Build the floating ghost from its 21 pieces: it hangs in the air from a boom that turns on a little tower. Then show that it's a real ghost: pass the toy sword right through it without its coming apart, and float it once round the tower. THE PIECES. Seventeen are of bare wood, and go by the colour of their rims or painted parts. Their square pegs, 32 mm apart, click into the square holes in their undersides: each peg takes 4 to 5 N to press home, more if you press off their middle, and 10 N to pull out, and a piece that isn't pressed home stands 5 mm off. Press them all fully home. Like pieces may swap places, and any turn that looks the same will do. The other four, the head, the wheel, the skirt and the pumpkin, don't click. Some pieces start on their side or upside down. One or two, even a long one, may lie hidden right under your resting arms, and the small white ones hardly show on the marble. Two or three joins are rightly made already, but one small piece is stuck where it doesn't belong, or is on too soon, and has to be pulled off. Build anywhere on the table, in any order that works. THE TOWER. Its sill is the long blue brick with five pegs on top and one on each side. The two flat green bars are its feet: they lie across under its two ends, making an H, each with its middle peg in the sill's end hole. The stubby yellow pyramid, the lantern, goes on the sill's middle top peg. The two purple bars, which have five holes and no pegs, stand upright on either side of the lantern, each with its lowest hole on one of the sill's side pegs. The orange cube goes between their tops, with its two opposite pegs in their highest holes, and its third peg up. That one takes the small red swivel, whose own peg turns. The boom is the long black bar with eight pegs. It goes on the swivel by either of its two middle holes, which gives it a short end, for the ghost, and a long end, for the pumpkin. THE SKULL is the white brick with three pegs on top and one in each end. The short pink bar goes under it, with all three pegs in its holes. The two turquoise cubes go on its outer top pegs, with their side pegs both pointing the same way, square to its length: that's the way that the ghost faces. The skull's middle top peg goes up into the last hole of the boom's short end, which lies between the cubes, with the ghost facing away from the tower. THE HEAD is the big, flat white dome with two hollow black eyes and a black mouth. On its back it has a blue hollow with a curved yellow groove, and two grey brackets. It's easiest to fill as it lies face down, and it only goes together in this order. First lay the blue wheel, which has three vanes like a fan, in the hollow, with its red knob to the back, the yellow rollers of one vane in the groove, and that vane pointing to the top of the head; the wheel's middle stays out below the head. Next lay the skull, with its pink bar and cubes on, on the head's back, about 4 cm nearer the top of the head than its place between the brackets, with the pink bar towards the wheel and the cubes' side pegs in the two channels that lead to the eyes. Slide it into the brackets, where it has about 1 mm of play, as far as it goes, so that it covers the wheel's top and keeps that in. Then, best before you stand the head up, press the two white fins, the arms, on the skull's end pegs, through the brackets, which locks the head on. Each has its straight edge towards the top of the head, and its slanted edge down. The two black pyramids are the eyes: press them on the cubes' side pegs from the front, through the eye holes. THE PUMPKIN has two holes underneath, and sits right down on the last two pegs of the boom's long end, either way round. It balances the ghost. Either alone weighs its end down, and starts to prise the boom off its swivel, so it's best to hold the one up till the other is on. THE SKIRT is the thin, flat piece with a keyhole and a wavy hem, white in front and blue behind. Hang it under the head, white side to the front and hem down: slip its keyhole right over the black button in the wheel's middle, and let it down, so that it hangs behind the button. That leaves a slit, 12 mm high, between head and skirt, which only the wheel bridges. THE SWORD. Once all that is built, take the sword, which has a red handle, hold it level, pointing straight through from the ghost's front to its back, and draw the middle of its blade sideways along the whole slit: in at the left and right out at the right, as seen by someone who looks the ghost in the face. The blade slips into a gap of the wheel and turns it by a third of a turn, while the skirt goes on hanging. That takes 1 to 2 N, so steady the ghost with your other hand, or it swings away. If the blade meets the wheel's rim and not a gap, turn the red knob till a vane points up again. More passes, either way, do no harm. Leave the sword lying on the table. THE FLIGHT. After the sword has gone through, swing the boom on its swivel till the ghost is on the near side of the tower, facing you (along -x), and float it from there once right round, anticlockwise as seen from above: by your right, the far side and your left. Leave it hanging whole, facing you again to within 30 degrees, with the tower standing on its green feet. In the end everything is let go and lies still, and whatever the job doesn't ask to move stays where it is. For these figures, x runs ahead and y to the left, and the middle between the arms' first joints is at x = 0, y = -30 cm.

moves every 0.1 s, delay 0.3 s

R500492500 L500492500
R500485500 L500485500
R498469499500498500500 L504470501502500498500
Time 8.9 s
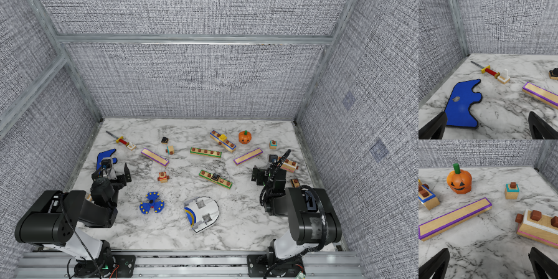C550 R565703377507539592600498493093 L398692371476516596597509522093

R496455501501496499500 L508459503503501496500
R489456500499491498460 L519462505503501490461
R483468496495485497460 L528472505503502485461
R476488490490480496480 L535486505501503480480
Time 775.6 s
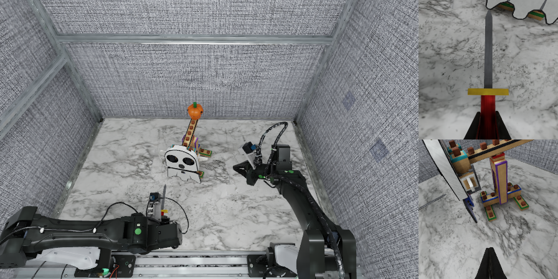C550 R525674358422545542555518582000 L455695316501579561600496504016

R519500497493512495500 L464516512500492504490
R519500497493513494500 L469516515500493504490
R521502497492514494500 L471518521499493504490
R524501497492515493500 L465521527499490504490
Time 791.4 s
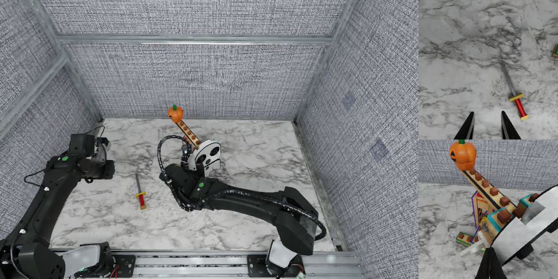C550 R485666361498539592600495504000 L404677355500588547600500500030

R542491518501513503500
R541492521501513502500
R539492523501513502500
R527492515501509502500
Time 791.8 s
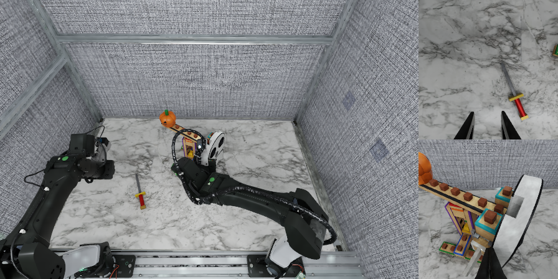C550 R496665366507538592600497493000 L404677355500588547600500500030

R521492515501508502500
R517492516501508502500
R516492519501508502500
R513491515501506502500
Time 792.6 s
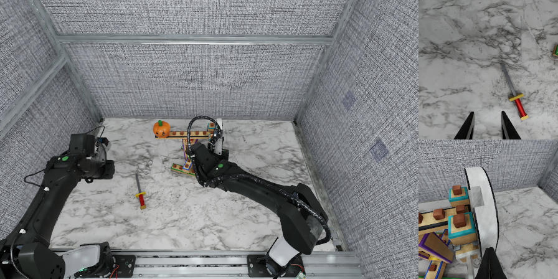C550 R511665377525538589597497474000 L404677355500588547600500500030

R506492511501503502500
R506491511501503502500
R506491511501503502500
R506490510501503502500
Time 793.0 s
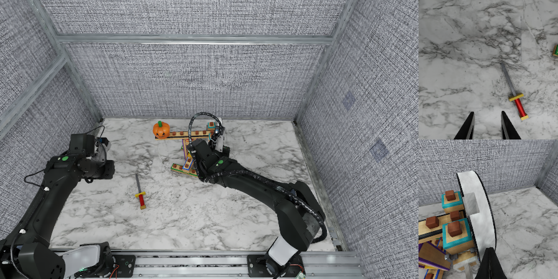C550 R512665380528538588596497471000 L404677355500588547600500500030

R504490507501502502500
R503490504
R503491503
R503491503
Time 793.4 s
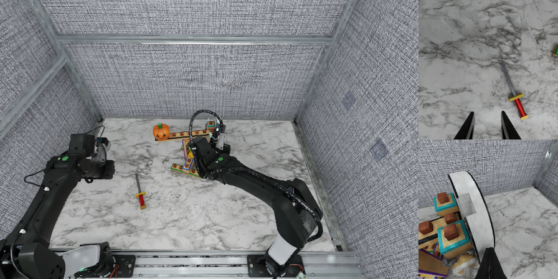C550 R514665383530538588595497469000 L404677355500588547600500500030

R503491503
R503491503
R503491503
R502492502
R501494501
R500497500
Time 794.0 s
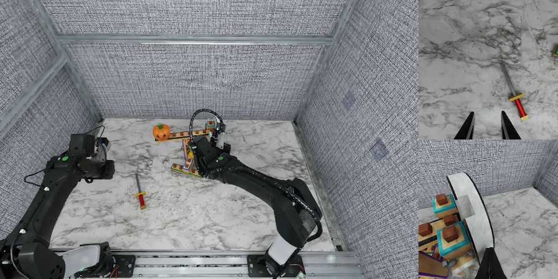C550 R514664383530538587595497468000 L404677355500588547600500500030

R500498499
R500498500
R500498500
R500497500
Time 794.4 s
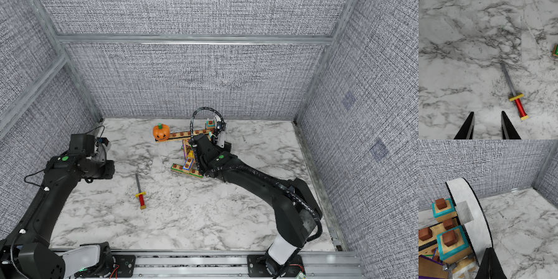C550 R514663384531537587595498468000 L404677355500588547600500500030

R500498500
R500498500
R500497500
R500497500
R499498500
R499497500
R499497500
R499498500
R500498499
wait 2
R503498512500502502500
R507498525500505502500
R506498536500506501500
R504502539500506501500
R498504536499500500500
R495504534499495500500
R490501533499486500500
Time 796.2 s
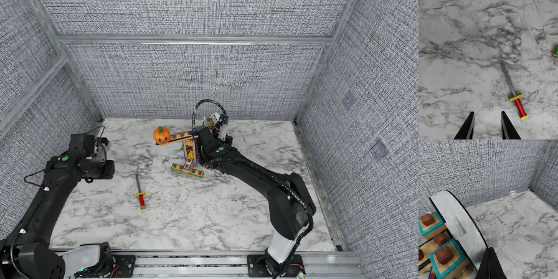C550 R517661392536537586592500461000 L404677355500588547600500500030

R485498534500479500500
R480496534501473501500
R475496534502469501500
R471498532502467500500
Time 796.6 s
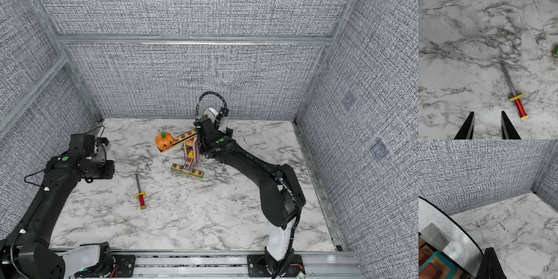C550 R518663402535538586593498463000 L404677355500588547600500500030

R468501530502465500500
R464502527502465500500
R462499526503464500500
R460493524505465501500
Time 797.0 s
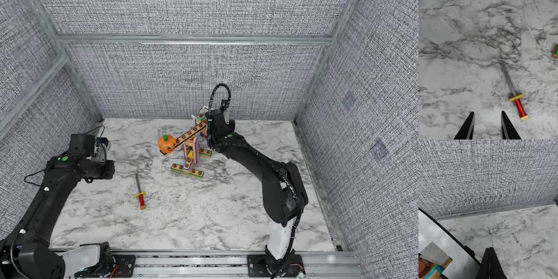C550 R516662412514539591599499485000 L404677355500588547600500500030

R459486523507466502500
R456484521513471504500
R454484520518475506500
R453485518521478507500
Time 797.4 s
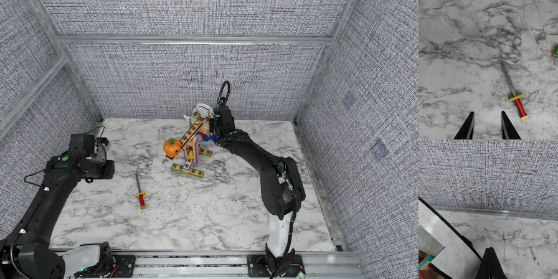C550 R511666420489542590599498513000 L404677355500588547600500500030

R454483517522479508500
R456479514519476507500
R458474511516473506500
R458473507512471505500
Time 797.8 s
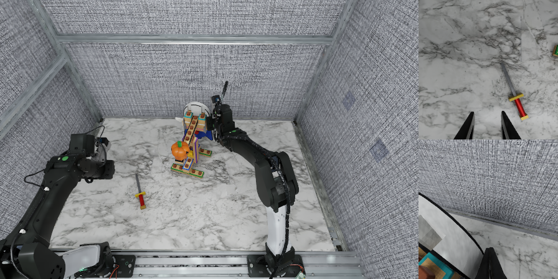C550 R502668427471533590595500531000 L404677355500588547600500500030

R459479503509472503500
R470485500507479502500
R473492496505484501500
R475497494503488500500
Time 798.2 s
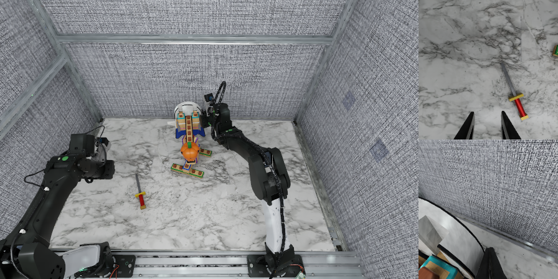C550 R491665431451523584586501550000 L404677355500588547600500500030

R476497496503490500500
R478497496502491500500
R478497495502492500500
R480497494502492500500
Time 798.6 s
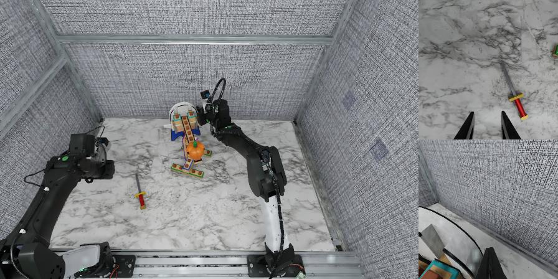C550 R486663433441519579580500560000 L404677355500588547600500500030

R480498494502493500500
R480499495502493501500
R480499495503493501500
R482498495502494501500
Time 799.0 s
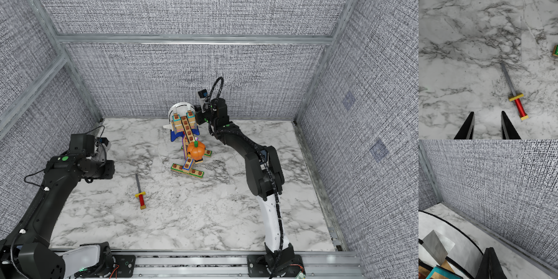C550 R483662433439519577579500562000 L404677355500588547600500500030

R485498495502494501500
R487495495503494501500
R489495495503495501500
R489496495503495501500
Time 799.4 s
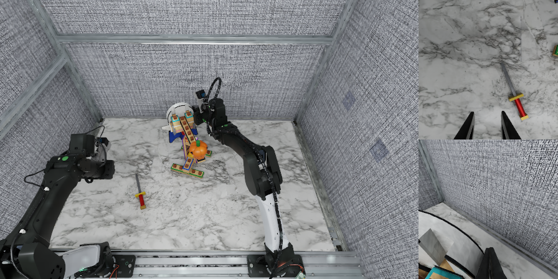C550 R481663433438520576578500563000 L404677355500588547600500500030

R489496495503495501500
R489496495503495501500
R489496495503495501500
R489496495503495501500
R490496496503495501500
R492496497503496501500
R495496499502498500500
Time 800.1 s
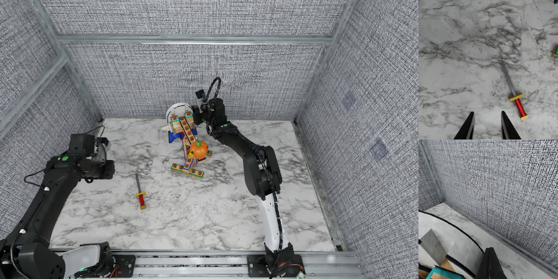C550 R480663433437519576577500564000 L404677355500588547600500500030

R498495500
R500494501
R500495501
R500495501
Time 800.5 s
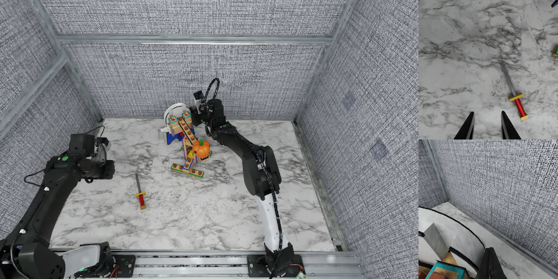C550 R478663431435519573575500566000 L404677355500588547600500500030

R500496501
R500496501
R500497501
R500497501
R500497501
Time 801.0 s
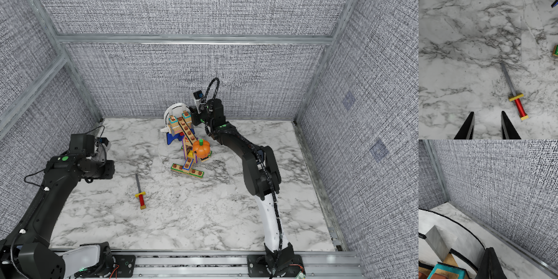C550 R478663432435519573575500566000 L404677355500588547600500500030

R500497501
R500497501
R500498500
R501499500
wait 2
R507499500
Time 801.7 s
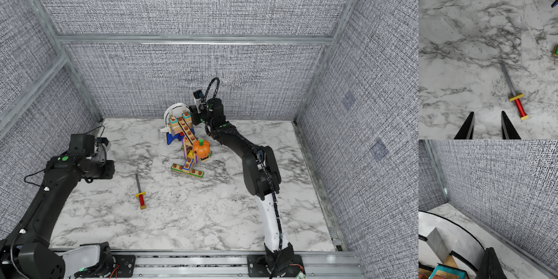C550 R478662432435518573575499567000 L404677355500588547600500500030

R513498500
R518488494497502500500
R522478488494504501500
R520461476488508501500
R515442466484512502500
R511434458482517503500
R507434453481519503500
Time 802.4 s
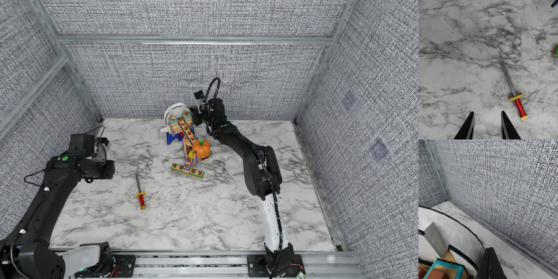C550 R479663431435521573575501566000 L404677355500588547600500500030

R507450449478522501500
R512467450476524499500
R518484451476527496500
R521494451477529494500
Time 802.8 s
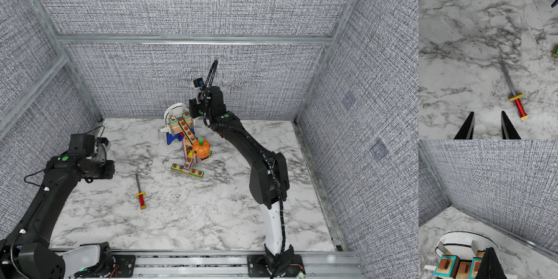C550 R479643420443529577582511556000 L404677355500588547600500500030

R523500461482524494500
R523505461486524493500
R522516461486526491500
R522517467488524491500
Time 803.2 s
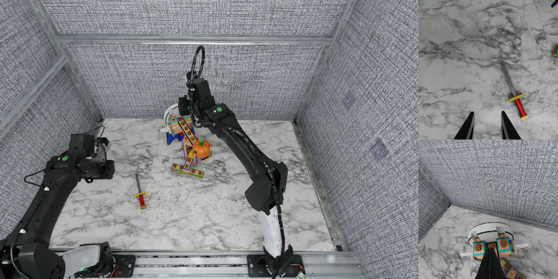C550 R476631406458542580591519538000 L404677355500588547600500500030

R519513464494523492500
R519522464496524491500
R521526465497524489500
R521520463502523491500
